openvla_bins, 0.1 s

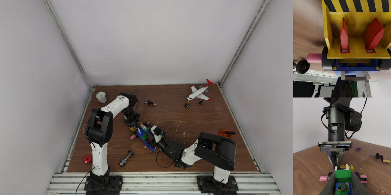R 9 195 796, -68 -54 50, 73 -53 43, 27. L -59 204 878, 35 83 43, 76 -52 40, 6. Camera 879, -4 -64 -77

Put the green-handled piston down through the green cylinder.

128 129 129 128 129 129 45 128 128 128 128 128 128 0
